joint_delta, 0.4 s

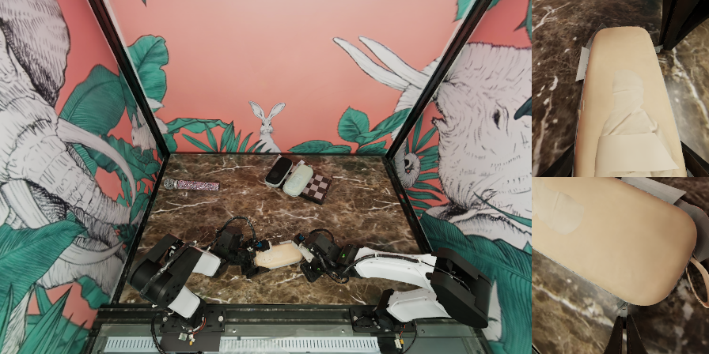R joints 55 78 33 -18 -3 17, 159 -63 24, 21 38 -90, 63 -76 -18, 4. L joints -29 88 15 26 39 35, 192 75 14, 15 -81 -57, -98 -19 1, 78. Camera -129 87 894, 63 -2 -78, 0 -100 2

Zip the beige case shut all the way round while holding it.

R379524536420359161496 L499500500501499501460
